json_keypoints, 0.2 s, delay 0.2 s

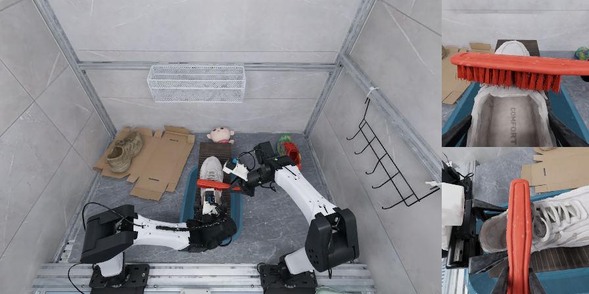R 259 -96 202, 0 77 -64, 96 -19 -23, 19. L 246 -20 147, 97 1 -24, 1 -100 1, 77. Camera -129 -52 899, 65 -1 -76, 0 -100 1
{"right": {"points": [259.0, -187.7, 279.3, 239.9, -91.9, 206.9, 277.4, -99.2, 198.0]}, "left": {"points": [129.5, -21.1, 175.6, 246.5, -68.7, 147.4, 245.5, 28.7, 146.7]}}

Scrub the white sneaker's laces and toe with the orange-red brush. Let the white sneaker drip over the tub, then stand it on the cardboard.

{"right": {"points": [305.4, -186.3, 259.4, 301.6, -94.4, 181.6, 320.9, -98.6, 178.3]}, "left": {"points": [129.2, -21.3, 175.5, 246.0, -48.5, 147.2, 245.5, 8.0, 146.8]}}
